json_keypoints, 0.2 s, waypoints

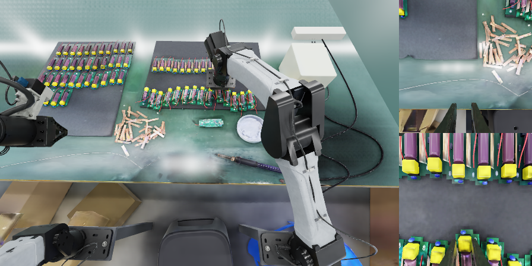R 552 -106 29, 42 0 -91, 0 -100 0, 20. L 265 330 175, 41 0 -91, 0 -100 0, 19. Camera 81 -45 566, 43 2 -90, 2 -100 -1
{"right": {"points": [501.7, -105.6, 138.1, 552.5, -86.1, 29.4, 552.3, -125.8, 29.4]}, "left": {"points": [215.2, 330.2, 284.1, 264.6, 310.5, 174.8, 264.8, 349.7, 174.8]}}

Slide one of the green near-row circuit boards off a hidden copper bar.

{"right": {"points": [503.0, -107.6, 125.6, 550.5, -88.4, 15.3, 550.4, -127.5, 15.4]}, "left": {"points": [213.2, 330.6, 282.9, 264.3, 311.0, 174.2, 264.3, 351.0, 174.4]}}
